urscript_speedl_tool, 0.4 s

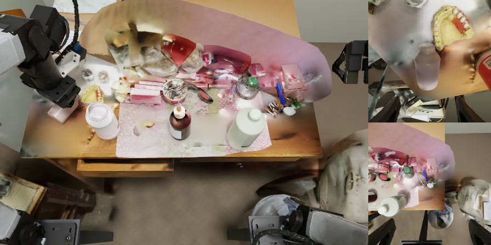R 330 396 275, 1 87 49, 100 -1 0, 93. L -300 614 325, -16 99 5, 85 16 -50, 73. Camera 720, 3 92 39, 100 -3 0

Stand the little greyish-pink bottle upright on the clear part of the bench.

speedl(in_tool([0.000, 0.000, 0.000, 0.00, 0.00, 0.00]), a=5) # right
rq_move(0) # right
speedl(in_tool([0.003, -0.003, 0.084, -0.02, -0.05, 0.00]), a=5) # left
rq_move(49) # left
